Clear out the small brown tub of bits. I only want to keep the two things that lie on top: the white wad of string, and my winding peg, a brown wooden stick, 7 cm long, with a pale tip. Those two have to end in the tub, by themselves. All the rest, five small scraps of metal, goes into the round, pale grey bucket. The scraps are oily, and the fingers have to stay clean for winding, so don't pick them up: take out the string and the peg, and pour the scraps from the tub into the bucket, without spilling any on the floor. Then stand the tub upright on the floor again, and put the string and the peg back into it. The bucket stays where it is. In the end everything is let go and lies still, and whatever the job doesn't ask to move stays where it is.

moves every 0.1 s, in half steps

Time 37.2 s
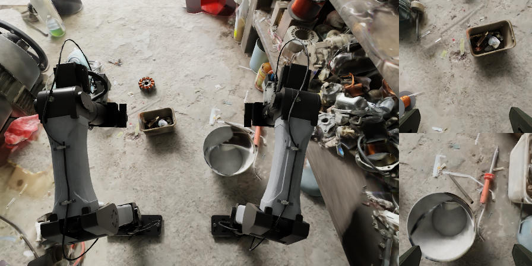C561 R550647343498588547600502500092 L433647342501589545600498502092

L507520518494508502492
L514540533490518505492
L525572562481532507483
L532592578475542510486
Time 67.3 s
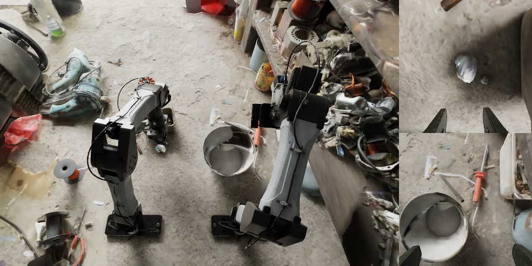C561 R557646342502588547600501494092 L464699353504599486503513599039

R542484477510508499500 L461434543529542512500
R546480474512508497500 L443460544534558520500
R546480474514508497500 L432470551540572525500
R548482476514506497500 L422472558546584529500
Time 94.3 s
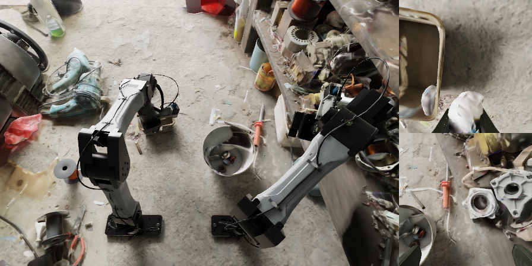C561 R582640331515580558597501474092 L458692361508600503546499411027

L480516550486388507500
L478516550486384507500
L478516550488384507500
L480518550489384509500
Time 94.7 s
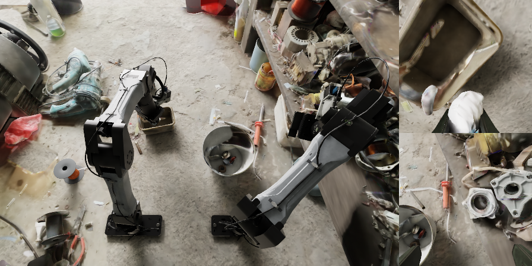C561 R582640331515580558597501474092 L456690369506600503585497448027

L480518550487384509500
L479520548489390509500
L479522544489396509500
L480532534491414509500
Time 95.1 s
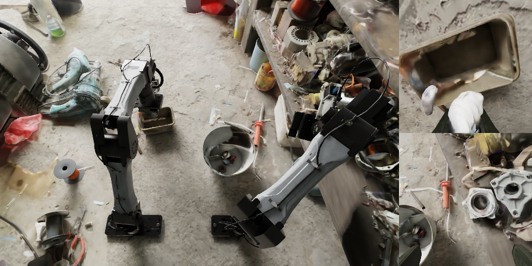C561 R582640331515580558597501474092 L455689376504600501600496495027

L482542527491428509500
L485570515490450507500
L486592507492468507500
L488612497490480507500
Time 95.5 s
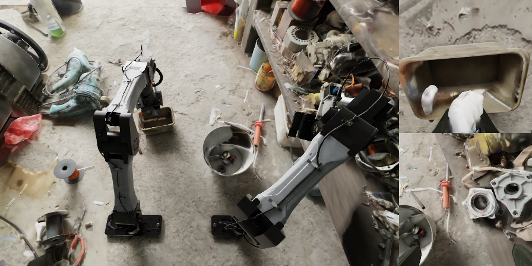C561 R582640331515580558597501474092 L454695381504600504598495518027

L489620481484488507500
L489614483487492509500
L489614481487494509500
L489606481487494509500
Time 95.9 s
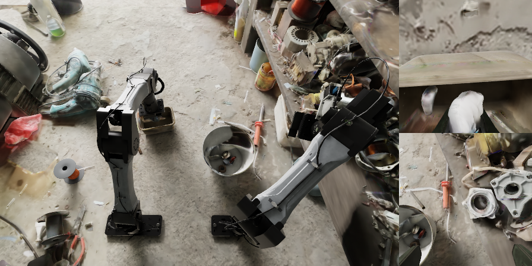C561 R582640331515580558597501474092 L454706381504600504598495520027

L488596479484494507500
L488574479484494507500
L489556481486496507500
L489548483488496507500
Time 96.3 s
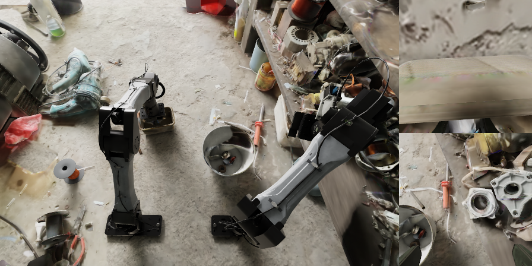C561 R582640331515580558597501474092 L454712381504600502598496521027

L491546483488496507500
L491540487488496507514
L491534493488496507512
L491528493490496507506
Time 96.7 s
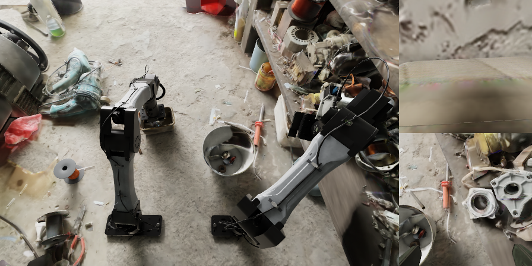C561 R582640331515580558597501474092 L454715380503600500598497521039

L492518499494496506500
L492512501496496506500
L492512501496496506500
L494512500496496506500
L494512500496498506500
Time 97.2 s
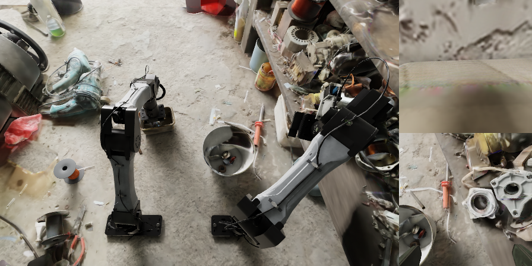C561 R582640331515580558597501474092 L453715380502600499598498522039

L496510498
L498508498
hold
hold
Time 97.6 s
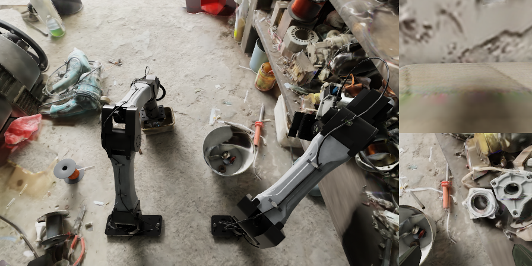C561 R582640331515580558597501474092 L452716380500600498597500523039

hold
L501492510
L501482520
L501452520
L503428512
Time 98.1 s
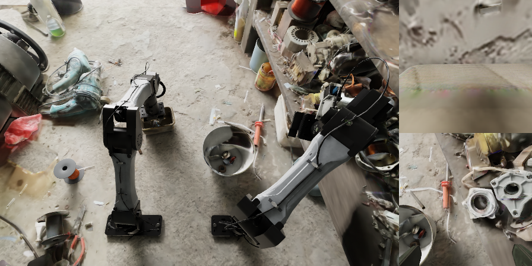C561 R582640331515580558597501474092 L452714381499600496597501523039

L502404506
L502392506506500498500
L493398488510494497500
L484412473512490499500
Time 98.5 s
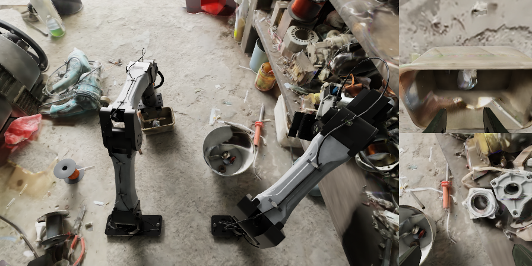C561 R582640331515580558597501474092 L452699381499600496597502523039

L464448422512482501500
L441470384514472501500
L428488363516466503500
L427500359514464503500
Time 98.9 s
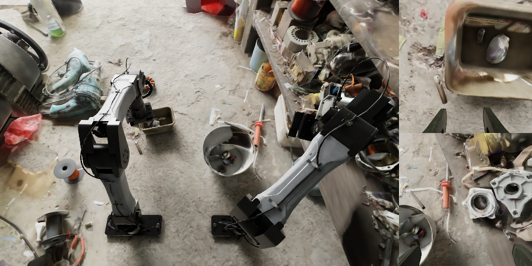C561 R582640331515580558597501474092 L443695363498600502593501537039

L448516390510472503500
L466526424508480501500
L485522459504490502500
L492510475
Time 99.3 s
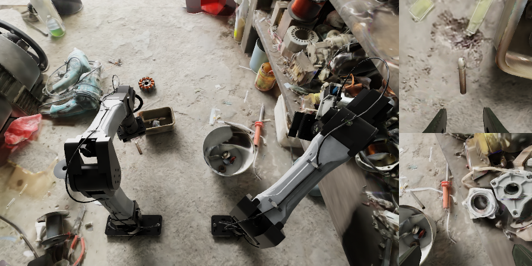C561 R582640331515580558597501474092 L437699352496600503589502546039

L497498488
L497494492506498500500
L497494492506498500500
L497494490
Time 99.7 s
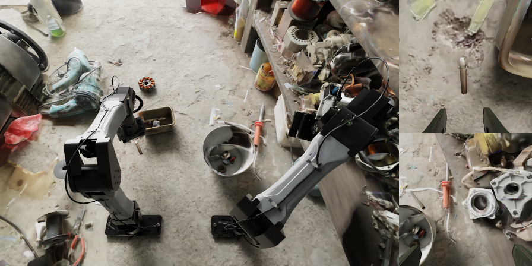C561 R582640331515580558597501474092 L437699351496600504588502547039

L499494492
L500498496
hold
hold
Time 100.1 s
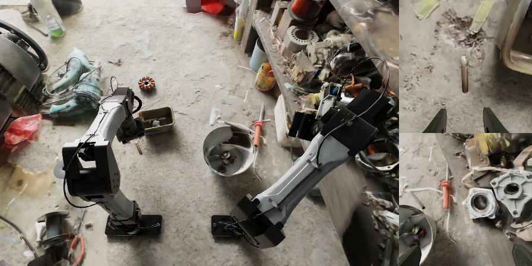C561 R582640331515580558597501474092 L437699351496600505588501547039

hold
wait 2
L502522496
L503546492
L501570488
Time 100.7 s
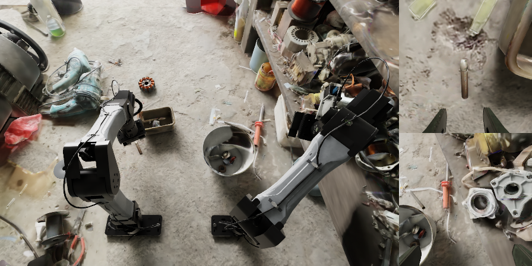C561 R582640331515580558597501474092 L437703351496600507588500547039

L501580490
L501576492494498498500
L501576492492498497500
L501566492490500497500
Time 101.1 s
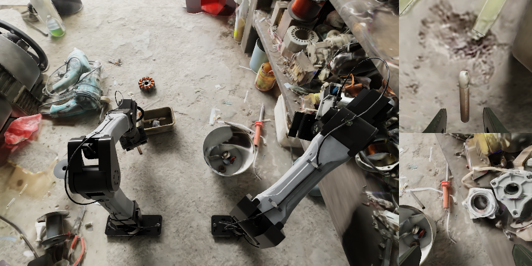C561 R582640331515580558597501474092 L436714351496599509588499548039

L501554492490500497500
L503536492492500499500
L504524494492502499500
L504518494494502498500
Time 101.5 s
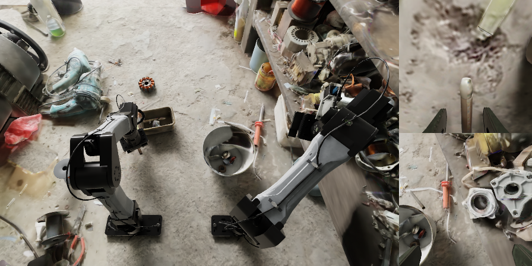C561 R582640331515580558597501474092 L436717350496600508588500548039

L504518496494502498500
L504518496494502498500
L504516494494502498500
L504512498494502498495
L502506502498502498495
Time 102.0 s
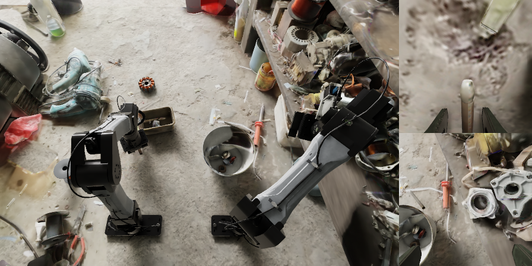C561 R582640331515580558597501474092 L436719350496600506588501548036

L502502504498500498492
L502502504498500498492
L500500504498500500492
L498500502498500500492
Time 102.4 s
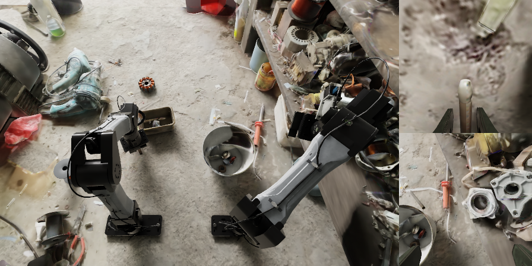C561 R582640331515580558597501474092 L437719350497600506588500548024

L498500504498500500492
L498500504498500500492
L498500502500500500492
L498500500500500502493
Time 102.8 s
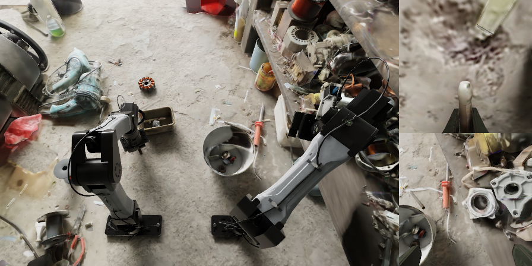C561 R582640331515580558597501474092 L437719350497600506588500548014

L500474498500500502494
L500448498500500502495
L500408506504500502495
L502374522512500501495
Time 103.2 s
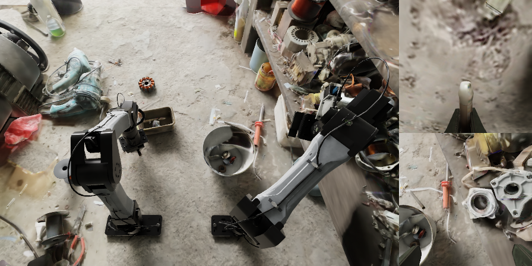C561 R582640331515580558597501474092 L437713347498600497588503548011

L502366530518500503506
L502374530520500503500
L501416520518500503500
L501448514514500503500
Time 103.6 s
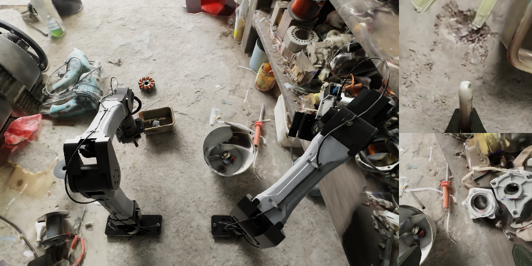C561 R582640331515580558597501474092 L437700350497600501588502548011

L501466508512500501500
L501468508512500501500
L501468510512500501500
L503468510512500501500
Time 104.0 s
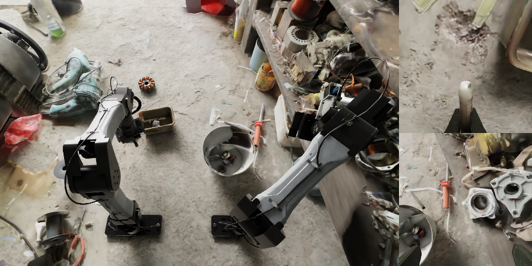C561 R582640331515580558597501474092 L437699350497600502588501548011

L503472508510500501500
L502480504506500502500
L502492502
hold
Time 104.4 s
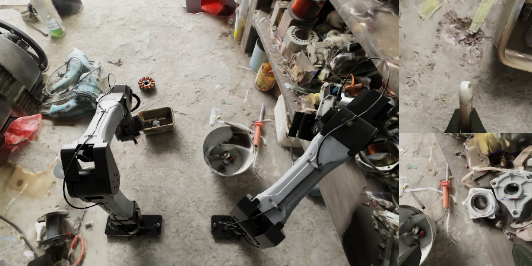C561 R582640331515580558597501474092 L437695351497600506588500548011

hold
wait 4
L518500521498506498500
L537496543498512496500
L557500570496518494500
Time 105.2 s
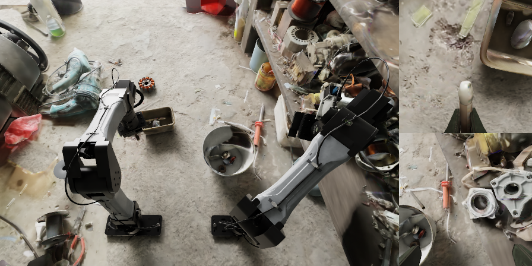C561 R582640331515580558597501474092 L440692356497600507590500544011

L568508579491520493500
L574510583489520491500
L576508585491522489500
L578510584491522489500
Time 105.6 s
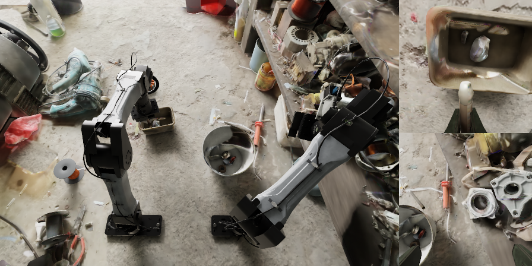C561 R582640331515580558597501474092 L452691370499600504594500534011

L578512584491524489500
L565536567491520489500
L552560552493518490500
L530580522491512493500
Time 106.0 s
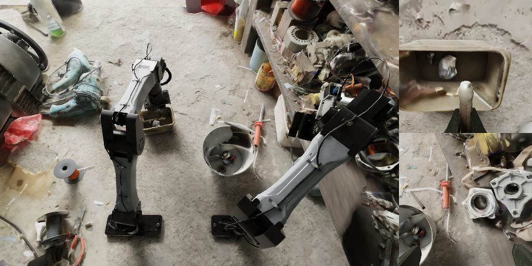C561 R582640331515580558597501474092 L461694382502600503597497526011

L517590507492508495500
L510598495492506495500
L505608482486506495500
L504606480486506495500
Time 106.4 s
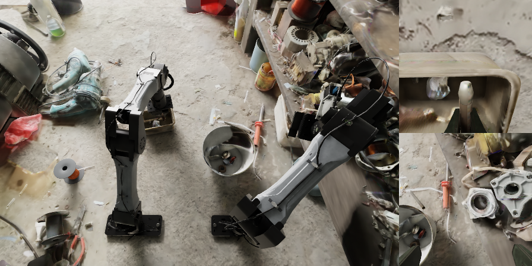C561 R582640331515580558597501474092 L462704384503600505597496525011

L504604480488506495500
L503594480486504497500
L502586478486504497500
L503566480488504497500
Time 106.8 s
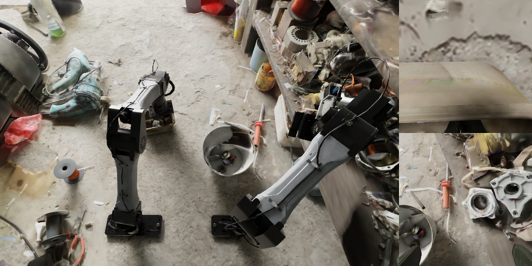C561 R582640331515580558597501474092 L462712384503600504597496524011

L503552480488504497500
L503544480488504497500
L503544482488504497500
L503538486488504497514
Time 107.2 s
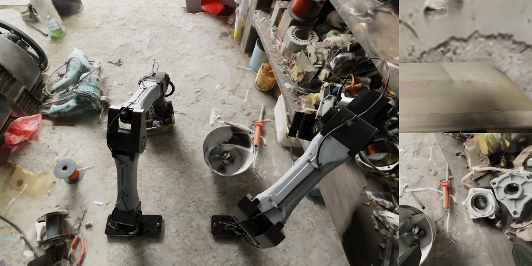C561 R582640331515580558597501474092 L462713384503600504597496524011

L503532488488504497514
L503524490490504497508
L504512496496504496500
L504508500
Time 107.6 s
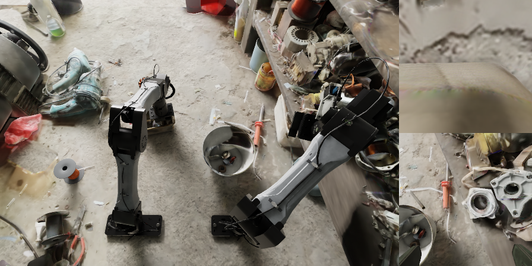C561 R582640331515580558597501474092 L462716383503600501597497524024

L504510498
L504510498
L504510498
L502510498
L502508498
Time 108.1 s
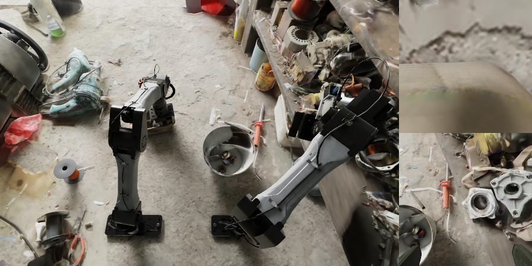C561 R582640331515580558597501474092 L463716382504600500597496523024

L500506498
hold
hold
hold
L500492506
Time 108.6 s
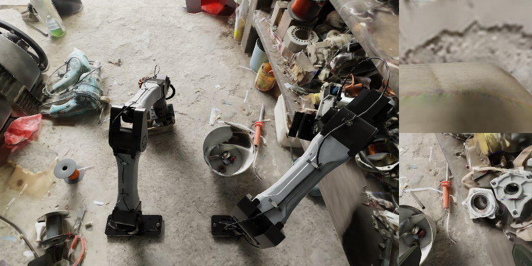C561 R582640331515580558597501474092 L463717382505600499597496522024

L501484514
L499454514
L497430512
L497406510
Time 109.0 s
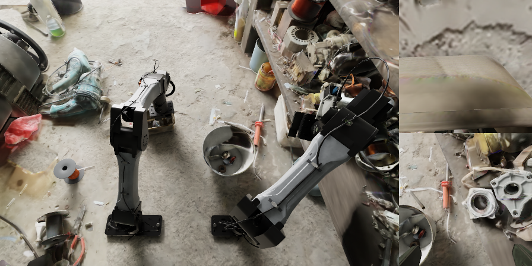C561 R582640331515580558597501474092 L463712382504600496597497522024

L497392510506500500500
L495386510508498499500
L493390513510498499500
L484402501514502501516
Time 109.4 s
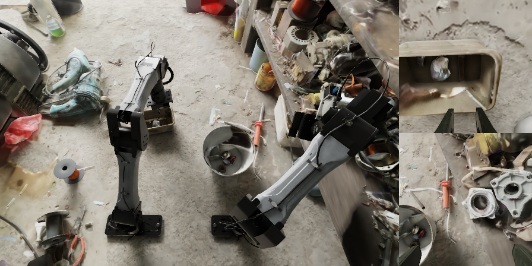C561 R582640331515580558597501474092 L463692383504600498598496522028

L475412490518504505516
L461414465527508510538
L452396445539510513531
L448392444543510517536
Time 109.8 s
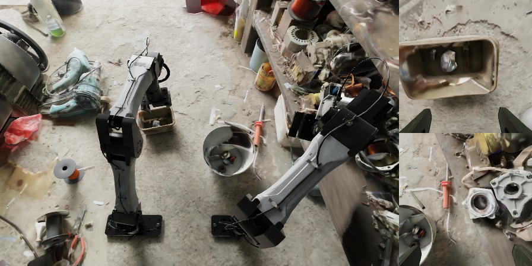C561 R582640331515580558597501474092 L460682378503600509599495517076

L446404444539510517522
L457446465523506514510
L468476478511502511500
L479492492505500510500
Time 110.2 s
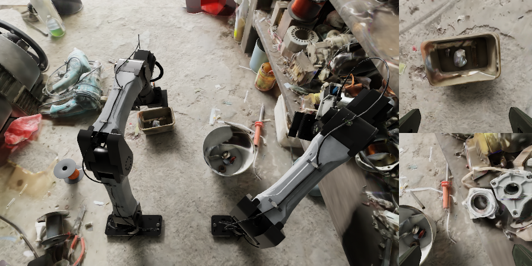C561 R582640331515580558597501474092 L456674373500598521599497512091

L483494493505498508500
L484488495506498506500
L486490495504498506500
L488486495504498504500
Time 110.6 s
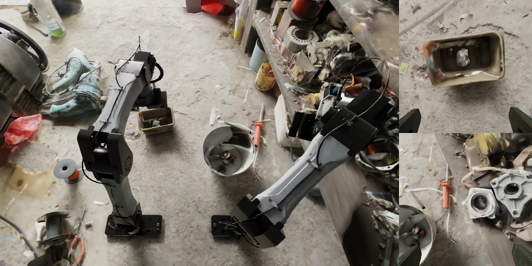C561 R582640331515580558597501474092 L455675373498598521599499512091

L490484497506498504500
L494488496
L498496498
hold
